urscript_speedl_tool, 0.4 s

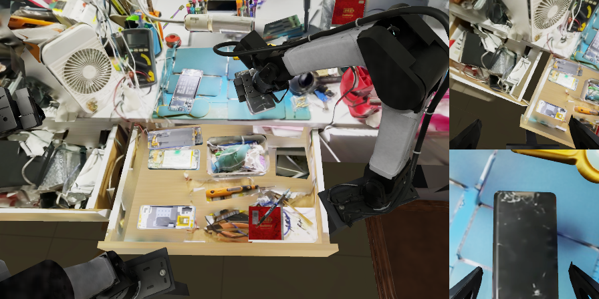R 53 683 549, -12 87 47, 96 -3 30, 91. L -394 409 274, -17 87 46, 94 1 33, 92. Camera 714, -5 89 46, 100 6 0

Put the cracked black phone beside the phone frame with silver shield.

speedl(in_tool([0.001, 0.001, -0.002, -0.01, 0.00, 0.00]), a=5) # right
rq_move(1) # right
speedl(in_tool([0.000, 0.000, 0.000, 0.00, 0.00, 0.00]), a=5) # left
rq_move(0) # left
